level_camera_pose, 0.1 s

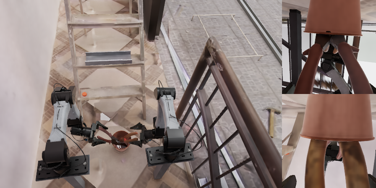R 25 1154 486, -96 29 3, -2 4 -100, 91. L -134 1138 477, 97 25 -3, 1 9 100, 91. Camera 1310, 6 82 57, 100 -7 0
R506789371404529503498504400091 L466785369597525497501509600091

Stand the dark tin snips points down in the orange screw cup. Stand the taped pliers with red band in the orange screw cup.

R507789372405531503498504400092 L466785369596527495502510599092
